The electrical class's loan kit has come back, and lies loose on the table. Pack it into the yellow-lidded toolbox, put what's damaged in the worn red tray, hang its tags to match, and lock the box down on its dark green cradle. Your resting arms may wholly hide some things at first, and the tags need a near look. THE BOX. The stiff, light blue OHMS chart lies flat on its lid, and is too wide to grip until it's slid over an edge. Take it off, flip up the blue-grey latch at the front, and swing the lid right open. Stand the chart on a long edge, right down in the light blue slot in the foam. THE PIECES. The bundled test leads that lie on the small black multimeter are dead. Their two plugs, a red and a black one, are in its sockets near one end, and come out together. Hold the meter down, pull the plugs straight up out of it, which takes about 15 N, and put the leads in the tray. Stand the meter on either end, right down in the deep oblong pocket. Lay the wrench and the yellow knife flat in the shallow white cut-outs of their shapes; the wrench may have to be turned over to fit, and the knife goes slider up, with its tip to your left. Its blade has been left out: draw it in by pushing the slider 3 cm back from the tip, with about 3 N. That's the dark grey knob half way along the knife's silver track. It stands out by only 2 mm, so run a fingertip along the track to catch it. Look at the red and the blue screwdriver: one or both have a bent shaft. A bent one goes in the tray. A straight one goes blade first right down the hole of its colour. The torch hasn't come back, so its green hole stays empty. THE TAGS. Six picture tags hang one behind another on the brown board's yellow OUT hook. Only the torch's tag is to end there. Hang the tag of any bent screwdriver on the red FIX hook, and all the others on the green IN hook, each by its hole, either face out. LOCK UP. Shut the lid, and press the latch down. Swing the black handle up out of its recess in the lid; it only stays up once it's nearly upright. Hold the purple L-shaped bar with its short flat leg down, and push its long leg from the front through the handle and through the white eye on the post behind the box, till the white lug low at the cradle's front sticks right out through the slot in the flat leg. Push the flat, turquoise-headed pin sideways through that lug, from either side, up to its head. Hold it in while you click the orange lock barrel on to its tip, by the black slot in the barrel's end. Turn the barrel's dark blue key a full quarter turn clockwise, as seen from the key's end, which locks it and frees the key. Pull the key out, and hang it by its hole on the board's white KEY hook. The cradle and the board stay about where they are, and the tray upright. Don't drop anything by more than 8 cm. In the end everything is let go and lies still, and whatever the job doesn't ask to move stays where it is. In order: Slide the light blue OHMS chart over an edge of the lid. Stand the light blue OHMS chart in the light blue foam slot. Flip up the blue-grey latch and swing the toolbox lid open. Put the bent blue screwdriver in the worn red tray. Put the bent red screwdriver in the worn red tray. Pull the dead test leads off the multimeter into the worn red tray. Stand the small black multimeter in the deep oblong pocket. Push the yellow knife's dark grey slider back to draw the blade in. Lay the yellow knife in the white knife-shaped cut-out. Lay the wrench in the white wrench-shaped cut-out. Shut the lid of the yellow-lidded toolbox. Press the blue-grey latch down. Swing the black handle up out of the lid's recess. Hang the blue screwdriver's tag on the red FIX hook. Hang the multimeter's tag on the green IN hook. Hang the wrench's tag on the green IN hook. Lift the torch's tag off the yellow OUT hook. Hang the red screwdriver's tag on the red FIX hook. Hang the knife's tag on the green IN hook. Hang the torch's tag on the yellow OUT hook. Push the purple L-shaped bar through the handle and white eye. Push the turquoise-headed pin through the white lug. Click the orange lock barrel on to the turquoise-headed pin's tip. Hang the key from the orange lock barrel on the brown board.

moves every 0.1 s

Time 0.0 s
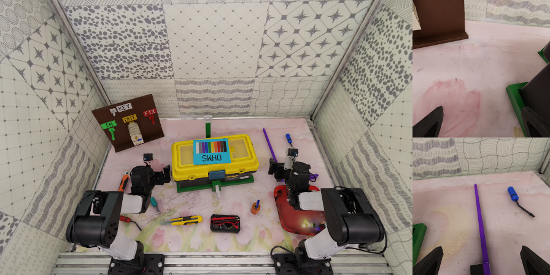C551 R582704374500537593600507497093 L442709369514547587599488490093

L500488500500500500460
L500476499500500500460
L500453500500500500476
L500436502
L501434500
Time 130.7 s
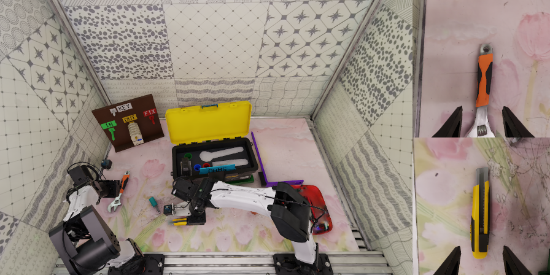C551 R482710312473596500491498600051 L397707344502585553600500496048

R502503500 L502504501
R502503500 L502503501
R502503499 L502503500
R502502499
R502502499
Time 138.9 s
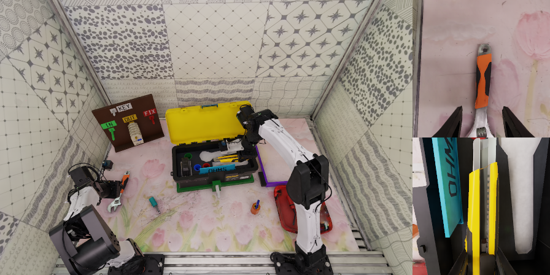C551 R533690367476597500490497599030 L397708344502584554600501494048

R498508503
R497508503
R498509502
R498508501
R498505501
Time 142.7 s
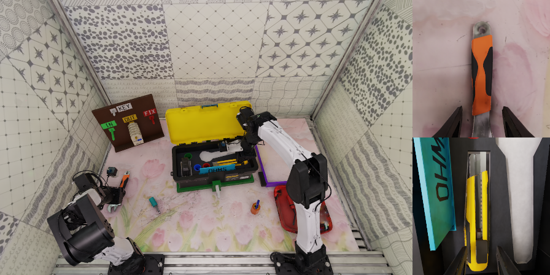C551 R532693369473596501489496599036 L397720342506586551599500489048

R502482494497501498500 L499511506504502500500
R502487495497501498500 L500509504503502499500
R501490493497500497500 L501505504503502499500
R501492493497500497500 L500501504503502500500
R501491494498501498500 L501501503
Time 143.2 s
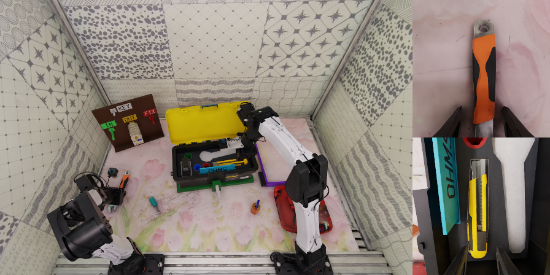C551 R532688369473596500489497599036 L396722343505585552599501488048

R502490496 L502501502
R502490496 L502502501
R501490497 L502502501
R501494496
R501498496498501498500
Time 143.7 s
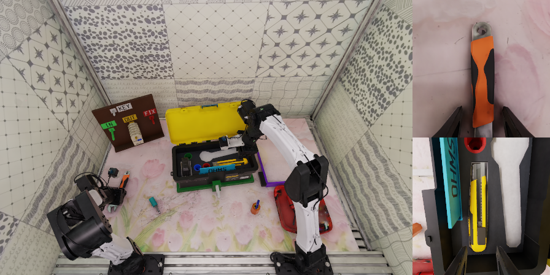C551 R532684368473596500489496599036 L397723344506584553599501487048

R501500496498501498500
R500499497
R500499497
R500499498
hold
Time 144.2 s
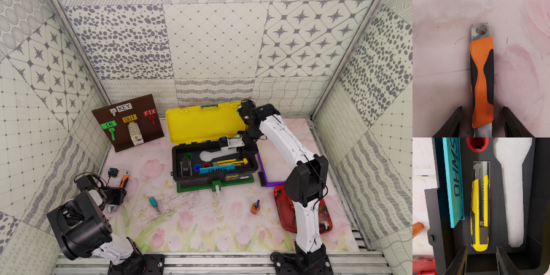C551 R532684368474597499489498599036 L397723344507584553599501487048

hold
hold
hold
hold
hold
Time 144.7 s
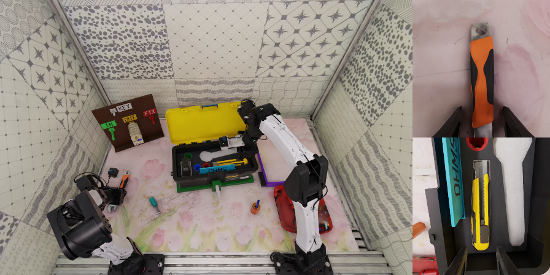C551 R533684368475597499490498600036 L397723344507584553599501487048

hold
L500500499499500499460
L500500499499500499460
L500500499499499500471
L500500499499499500478
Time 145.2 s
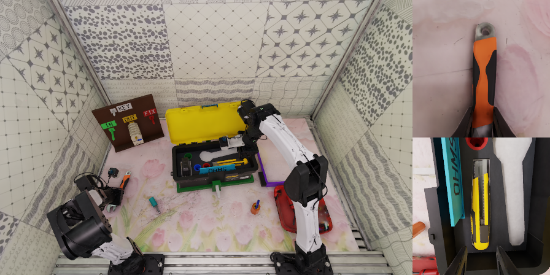C551 R533684368475597499490498599036 L397723344507584554599501486023

L500500499499499500478
L500500499499499500478
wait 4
R505496497501504502500 L499487499
R510492494502509505500 L499475499
R516488491504514508500 L504462502501502501490
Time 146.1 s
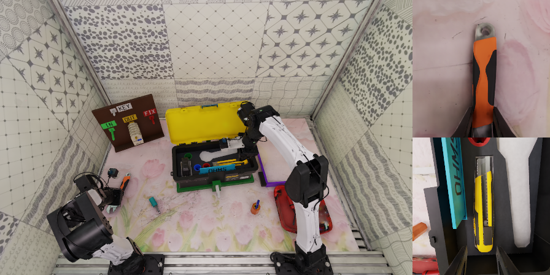C551 R534687366475597498493501600036 L398722341508587550599498488023

R517478490507516511500 L510451507503504502490
R516471495509517512500 L510447513506505502490
R512472498510516513500 L519450516507508502490
R511478497508516512500 L527456515506510501490
R512482495507516512500 L534459515505512501490
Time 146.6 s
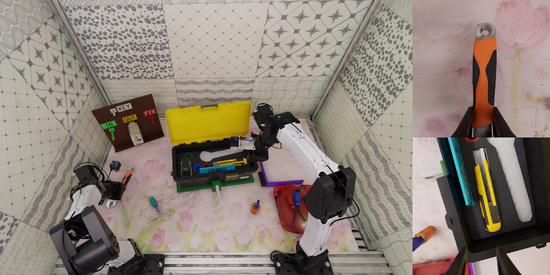C551 R541681361468594509513495599036 L405708343511587547598499480023

R508485498506512510500 L523466514506509501490
R508483498507512510500 L521464516507508502490
R508482498507513511500 L523462517507508502490
R513482494507515512500 L529456519508510502490
R509482497506512510500 L522461519509508502490
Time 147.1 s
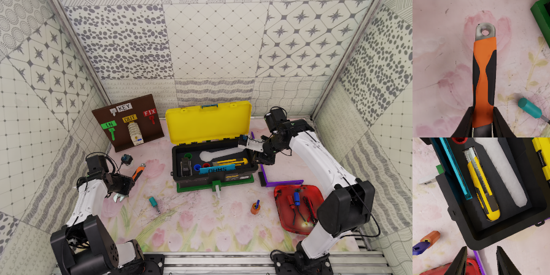C551 R546678358462591519529492595035 L417700345517588544594498467023

R509481497507512510500 L522461517509508502490
R509482497507512510500 L525462516508508501490
R513483494507514511500 L530456518508510501490
R510483497507511509500 L523460518510508501490
R508482497507511510500 L523460517510508501490
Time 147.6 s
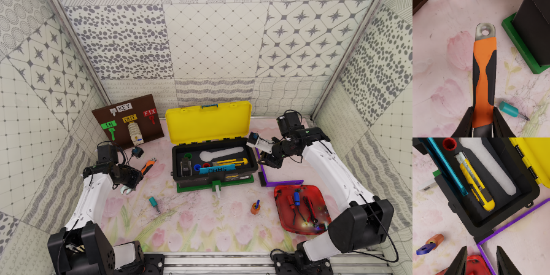C551 R550673356459587529543491590035 L427692348521588542590499456023

R509483497507512511500 L526461516509508500490
R513484494507515511500 L532455518508510500490
R510484497507511509500 L525461518509508500490
R509482497508511510500 L525464517508508499490
R510483498507512510500 L528468515506508499490
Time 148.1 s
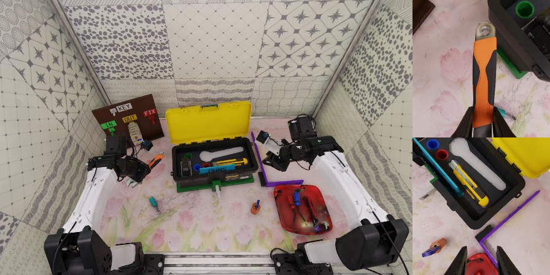C551 R555670353457582538557491582035 L437683350524588540585501447023

R514484494507514511500 L534464517506510499490
R515480494508516511500 L541462520508512499490
R515479493509516512500 L541464520508512499490
R514481495509515512500 L539470518507511499490
R514482495509516512500 L540475519506512498490
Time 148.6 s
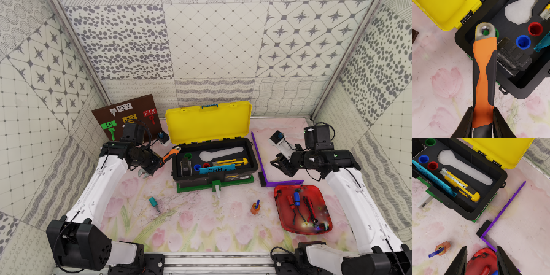C551 R561666349459575551573494568035 L452675354529589536575502434023

R515481495509516511500 L542478519507512498490
R514481496509515511500 L541480519507512498490
R513481497509514510500 L544484520508513497490
R511484498508512509500 L545487521508513497490
R510486498507511509500 L546489522508513497490
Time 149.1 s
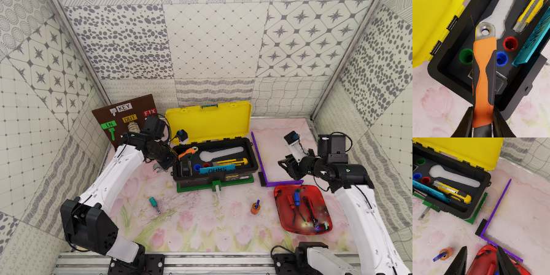C551 R567661346462569562584498554035 L467676356533590528563501422023

R507488500507508507500 L548490523509514497490
R504491502506504505500 L549489525510514496490
R500492503506502503500 L550489526510515495490
R500494503505501502500 L537486523511511495490
R500494503505501502500 L538487522511512494490
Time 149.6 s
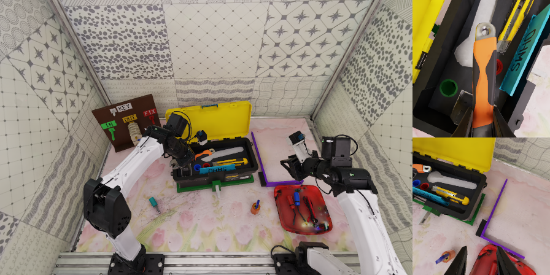C551 R568660346463567565587501549035 L482680360535591521551500414023

R501494503505500501500 L542487521510513494490
R500494503505500501500 L551488524510516494490
R500494502504500501500 L542488520509513494490
R500497501 L540489517508513494490
L539487516508513493490
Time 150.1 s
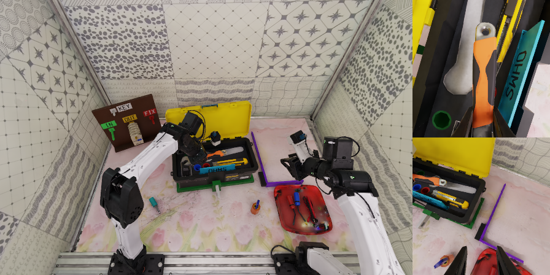C551 R568658347462563568587500549035 L494683364537591518540502408023

L542486518508513493490
L540488514507513493490
L534488509506512493490
L528487508506510493490
L525485508506509492490
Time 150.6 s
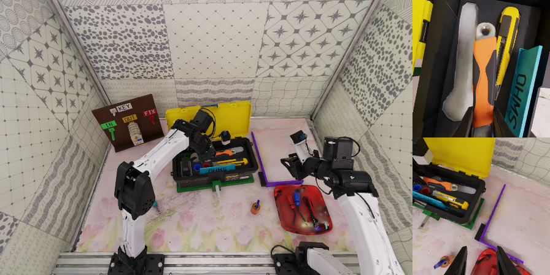C551 R568658347462563568587500549035 L503685367538591515531503405023

L525484509506508492490
L525484508505508492490
L524485508505508492490
L523486507505508493490
L523486506505508493490
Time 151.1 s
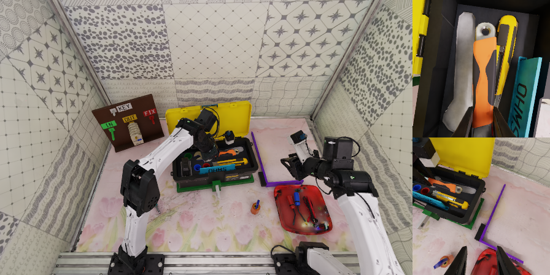C551 R568658347462563568587500549035 L507686369539591514527503404023

L521485506505507493490
L518484505505506492490
L515483505505506492490
L514483505505505492490
L514483505505505492490
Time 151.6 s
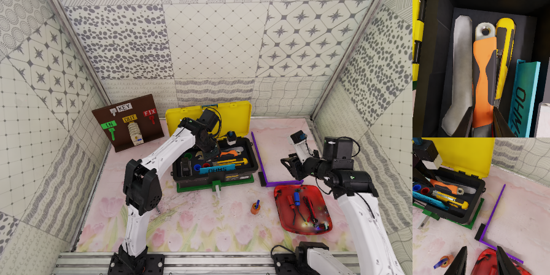C551 R568658347462563568587500549035 L508686369539591513525503403023

L514483506505505492490
L513484506505504493490
L510488506504503494490
L507494504503501497490
L503498502
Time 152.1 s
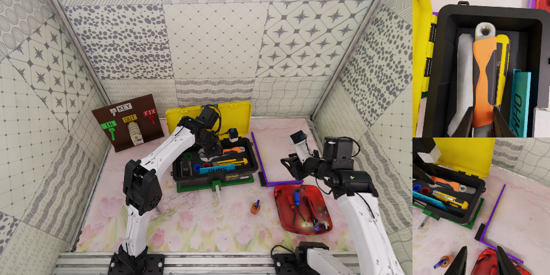C551 R568658347462563568587500549035 L511683370545588515521505402023

hold
hold
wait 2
L500506505
L500511509
L500516514500498501490
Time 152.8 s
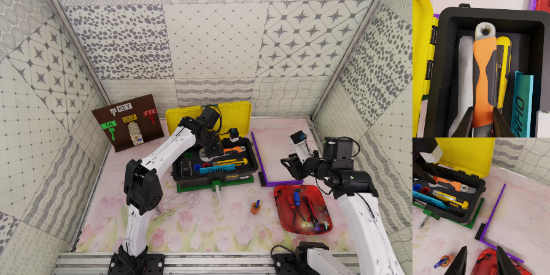C551 R568659346462563568587500549035 L512684371546588515521506402023

L500520516500498502490
L499514512
L498511513
L497508513501498502490
L496508515501497502490
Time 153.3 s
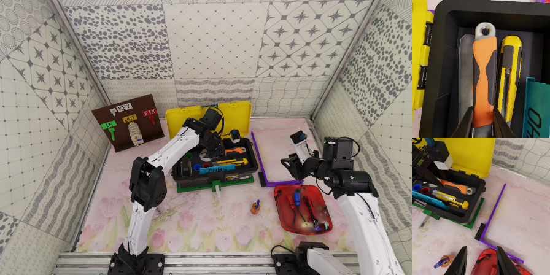C551 R568659346462563568587500549035 L514689374545588514521505402023

L495508512501497502490
L493509510500497502490
L493509510500497502490
L493510511500497502490
L493511512500497503490
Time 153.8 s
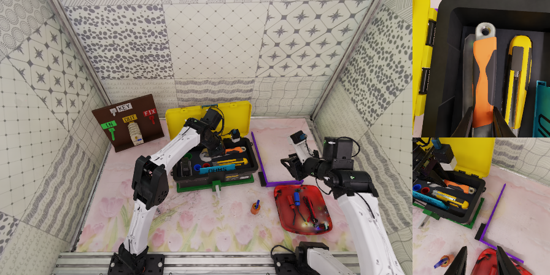C551 R568659346462563568587500549035 L514692376544588515522505403023

L493510511501497503490
L494507509501497502490
L493504507501498502490
L493504506500498502490
L492504505500498502490
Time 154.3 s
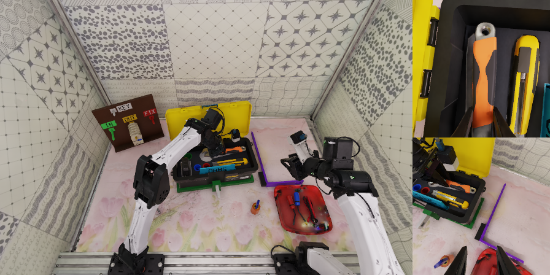C551 R568659346462563568587500549035 L515693378544588515522506403023

L493504505500498502490
L492504504500498502490
L493504504
L495504502
L498503500
